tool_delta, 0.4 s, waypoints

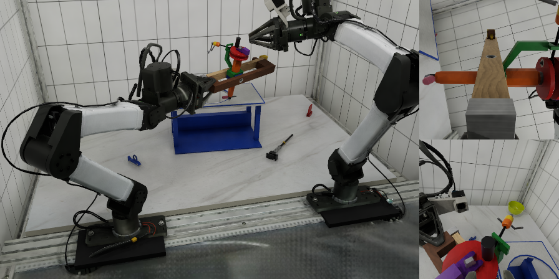R 121 266 1053, -98 18 6, 2 -20 98, 19. L 3 380 988, 72 -2 69, 16 -97 -19, 24. Camera 685, 0 49 87, 100 0 0

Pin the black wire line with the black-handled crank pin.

R504498496500501498499 L500500500500500500476
